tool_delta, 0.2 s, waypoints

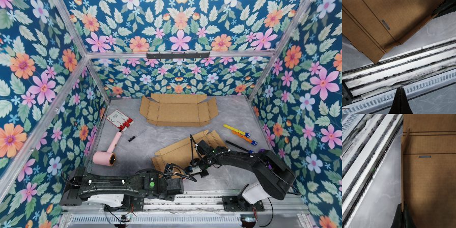R 96 875 238, -59 75 -29, -44 1 90, 4. L -25 799 141, 23 97 11, 95 -20 -23, 0. Camera 910, -1 79 61, 100 2 0

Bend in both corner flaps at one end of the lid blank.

R492494504500497497496 L517499539501499500500
